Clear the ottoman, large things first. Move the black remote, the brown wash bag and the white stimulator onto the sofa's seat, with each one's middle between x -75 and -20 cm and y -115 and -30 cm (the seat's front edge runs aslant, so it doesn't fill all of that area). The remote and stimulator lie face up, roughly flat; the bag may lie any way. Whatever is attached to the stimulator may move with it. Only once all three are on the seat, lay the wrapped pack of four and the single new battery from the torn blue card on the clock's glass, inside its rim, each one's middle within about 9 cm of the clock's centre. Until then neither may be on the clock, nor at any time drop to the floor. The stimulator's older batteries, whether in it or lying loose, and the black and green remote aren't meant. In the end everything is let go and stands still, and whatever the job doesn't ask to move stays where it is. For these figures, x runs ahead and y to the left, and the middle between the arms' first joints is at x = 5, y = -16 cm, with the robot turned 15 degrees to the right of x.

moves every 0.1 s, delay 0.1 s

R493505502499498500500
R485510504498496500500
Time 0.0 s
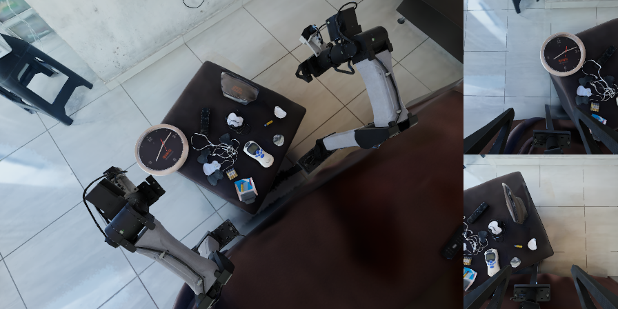C576 R568666373473588538578497562092 L427669262472590534577500564092

R472519509497493499500
R460525513497490499500
R448532518497488499500
R442535522497487499500
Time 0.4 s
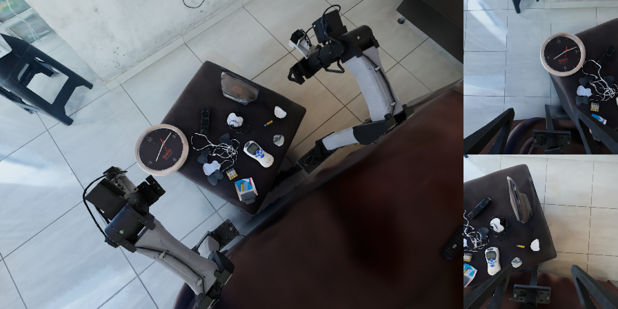C576 R558673375472591530571499570092 L427669262472590534577500564092

R435538524498486499500
R431540525498485498500
R432537524500485499500
R434530525501485500500
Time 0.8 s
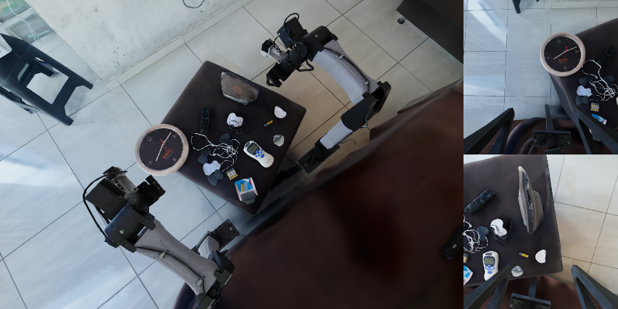C576 R538690381474595518560501580092 L427669262472590534577500564092

R443519523503486501500
R450513520503488502500
R462509513503490502500
R470506509502492502500
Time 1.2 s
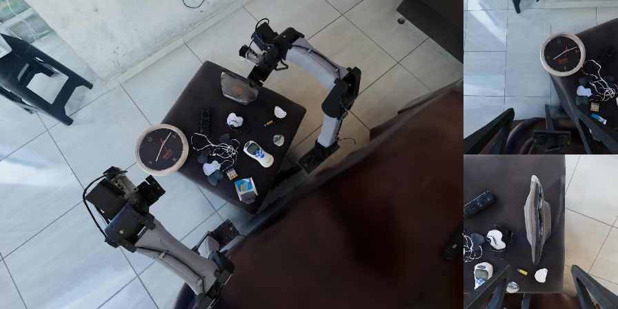C576 R523699387474595515550500587092 L427669262472590534577500564092

R480501505501494502500
R486497504501496502500
R490496501501497502500
R492496500501498502500
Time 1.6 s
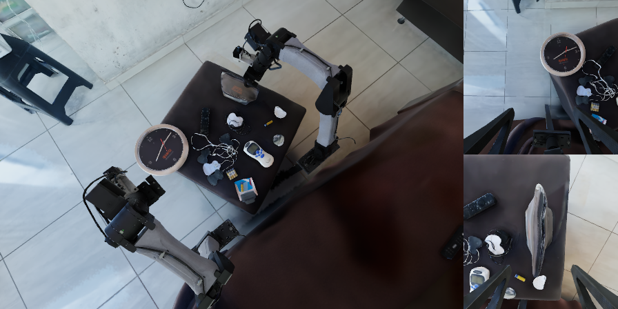C576 R521700388473595515547499588092 L427669262472590534577500564092

R492497500
R492497500
R493497500
R495498501
R497500500
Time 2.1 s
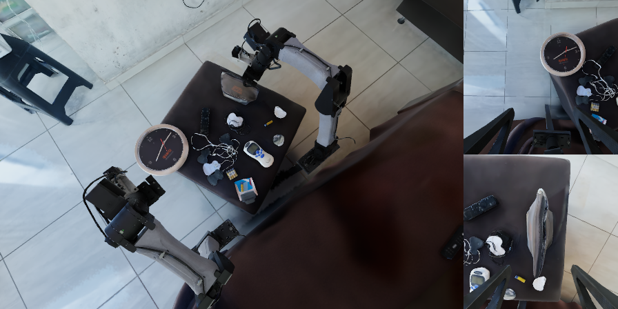C576 R519699388472595516546499589092 L427669262472590534577500564092

R498501500
hold
hold
hold
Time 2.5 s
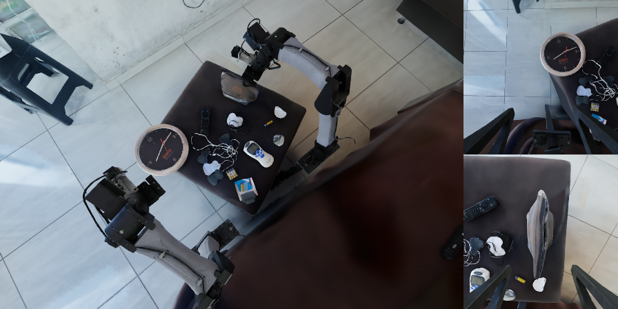C576 R519699388472595515546499589092 L427669262472590534577500564092

hold
R496506499
R491511498
R487523500
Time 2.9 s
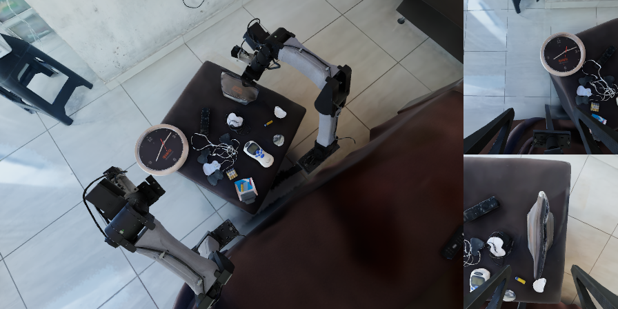C576 R517700388470594516545499590092 L427669262472590534577500564092

R486535501
R489543503
R491547505498502498500
R491541507499503499500
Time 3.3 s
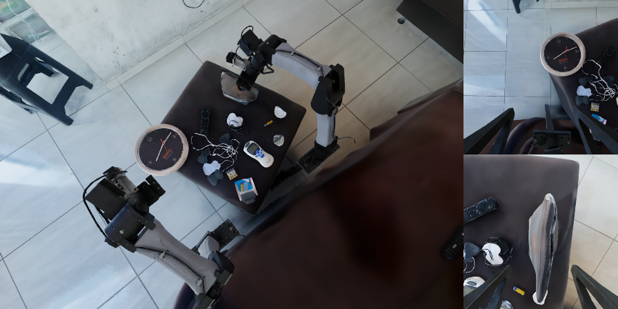C576 R513710388471595514543499590092 L427669262472590534577500564092

R491535507500503500500
R493529505500503500500
R495525503500503500500
R498521501499503500500
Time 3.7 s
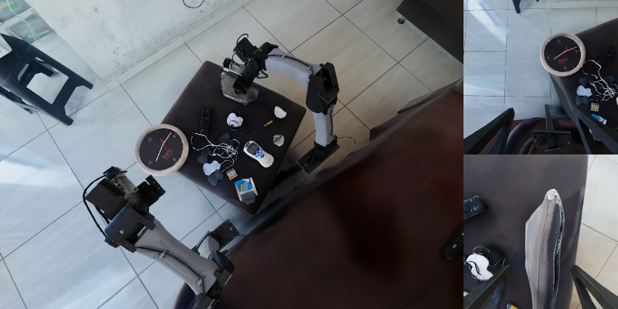C576 R509718390470594515543499591092 L427669262472590534577500564092

R501518500499503499500
R502514499498503499500
R503512498498503498500
R505510497498503498500
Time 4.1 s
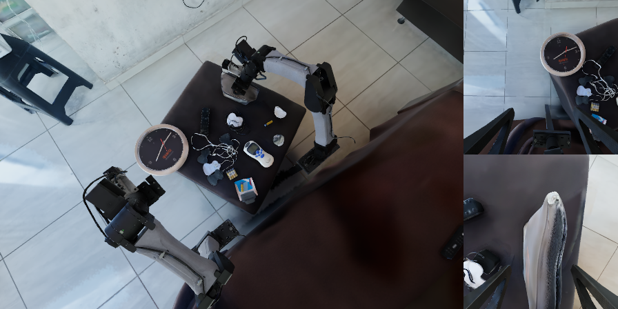C576 R508721391469594516543499591092 L427669262472590534577500564092

R505510497498503498500
R505509497498503498500
R505509496498503498500
R505508496498503498500
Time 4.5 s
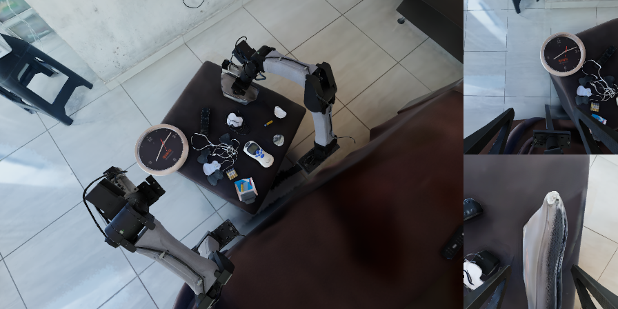C576 R508722391470594515543499590092 L427669262472590534577500564092

R504506498499502498500
R502502500
hold
hold
